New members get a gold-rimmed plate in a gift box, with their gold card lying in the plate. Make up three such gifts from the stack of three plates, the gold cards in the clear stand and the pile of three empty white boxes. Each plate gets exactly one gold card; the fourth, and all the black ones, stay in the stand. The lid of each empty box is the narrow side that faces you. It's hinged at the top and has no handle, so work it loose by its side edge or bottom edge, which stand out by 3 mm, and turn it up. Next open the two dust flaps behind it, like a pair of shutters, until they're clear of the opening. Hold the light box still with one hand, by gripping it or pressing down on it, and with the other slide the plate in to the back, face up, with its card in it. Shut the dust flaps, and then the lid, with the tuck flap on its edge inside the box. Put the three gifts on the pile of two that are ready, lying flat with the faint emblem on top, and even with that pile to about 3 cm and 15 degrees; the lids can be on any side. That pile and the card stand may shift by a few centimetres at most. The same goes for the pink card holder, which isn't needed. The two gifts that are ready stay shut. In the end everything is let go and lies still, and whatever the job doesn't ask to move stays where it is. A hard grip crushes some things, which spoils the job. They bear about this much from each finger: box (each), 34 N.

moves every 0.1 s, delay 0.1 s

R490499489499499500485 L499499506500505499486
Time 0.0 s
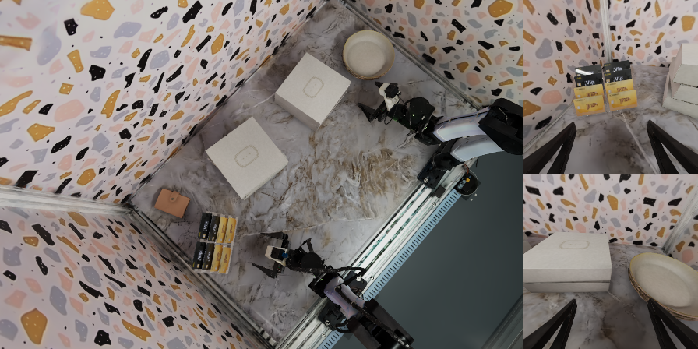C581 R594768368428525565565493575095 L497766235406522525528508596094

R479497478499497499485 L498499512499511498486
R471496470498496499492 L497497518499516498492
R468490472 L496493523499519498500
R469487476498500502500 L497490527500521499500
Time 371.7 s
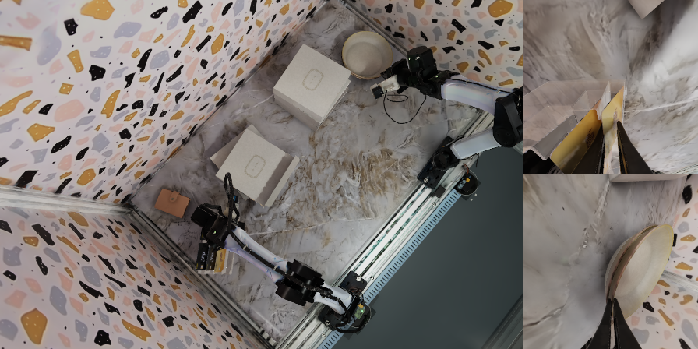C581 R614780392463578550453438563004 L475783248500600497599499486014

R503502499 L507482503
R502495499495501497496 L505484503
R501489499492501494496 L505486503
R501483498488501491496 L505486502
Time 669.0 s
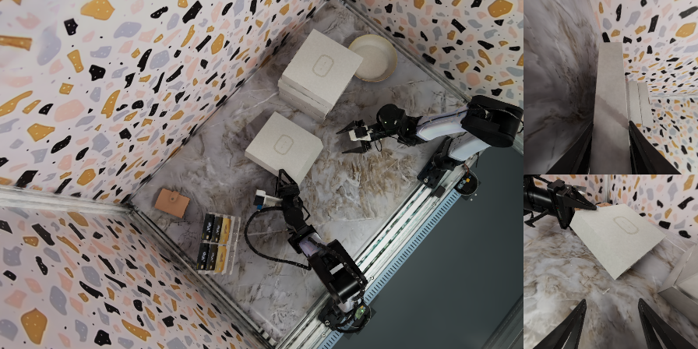C581 R571779325411541479475495597069 L517773298476521595511404524044

hold
hold
L497499503499500499534
L493499505499499497534
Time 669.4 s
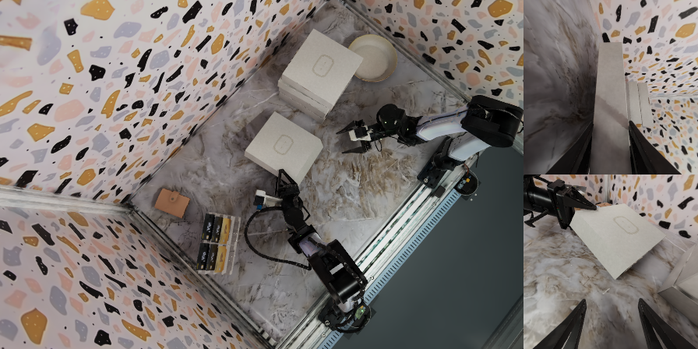C581 R571779325411541479475495597069 L517774298475521595511404524058

L490502507497499494519
L488503509496499492500
L488505509495498490500
L489507508494498488500
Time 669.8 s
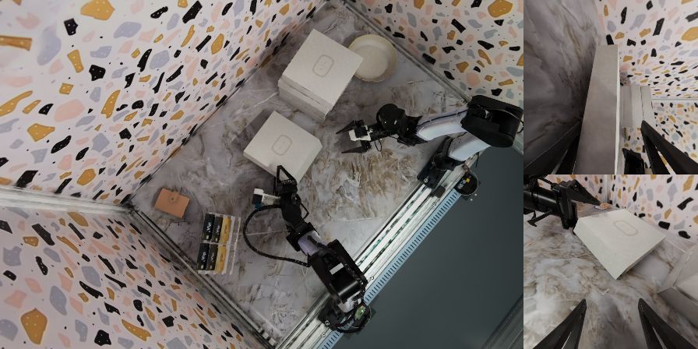C581 R571779325411541479475495597069 L515775300475526593507404528078

L488508506494498488500
L487507505494498488500
L485506503494497488500
L484506502494497488500
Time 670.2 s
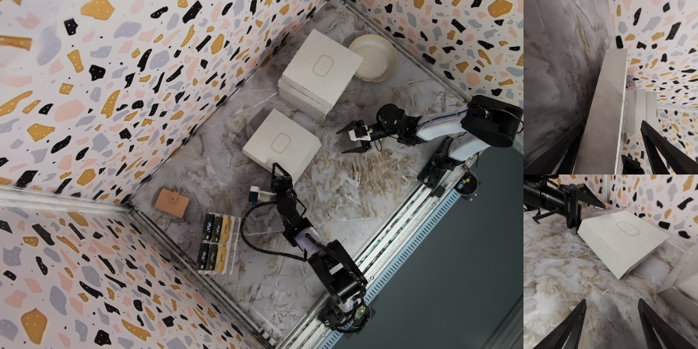C581 R571779325411541479475495597069 L512777302475534591498406534078

L484504500495497490500
L484503497496497492500
L485506492496497493500
L485505490497497494500
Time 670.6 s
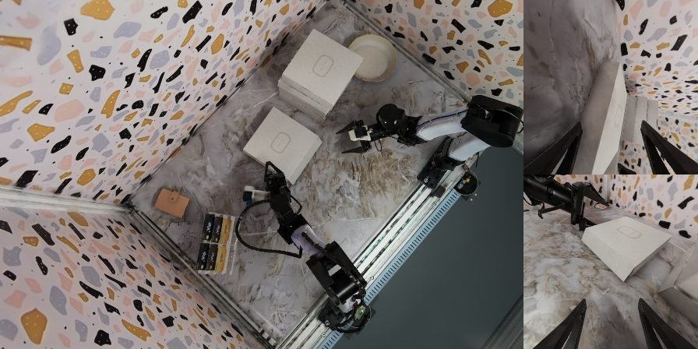C581 R571779325411541479475495597069 L507778302473538589492407537078

L484502490498496496500
L484499491500496497500
L481489495503497499500
L478480498506497502500
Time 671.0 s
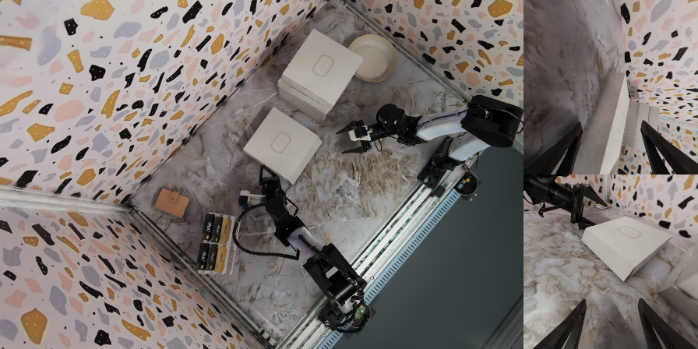C581 R571779325411541479475495597069 L502778299469539587489408537078

L475466505510497505500
L474454512513498508500
L475446517514499509500
L476443519514500509500
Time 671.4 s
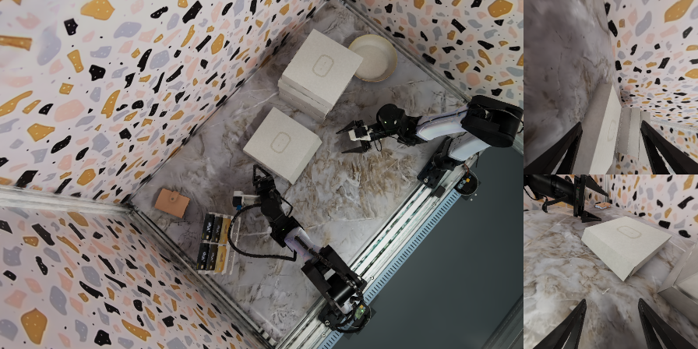C581 R571779326411541480475495597069 L495769301464529589495404529078

L483459512510500506500
L490475506506500503500
L495489501
L496493500
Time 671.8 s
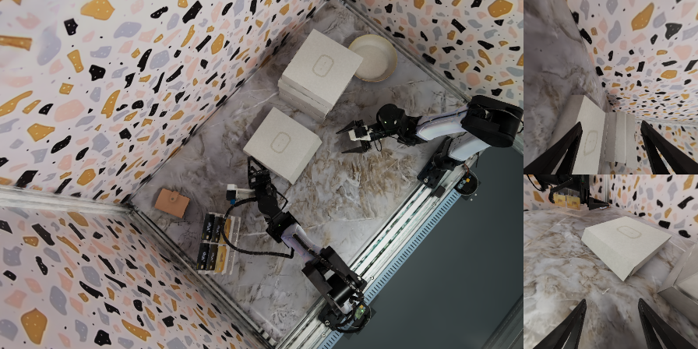C581 R571779326411541480475495597069 L492760305462520590501402522078

L496493500
L496493500
L496493500
L498494500
L500497501
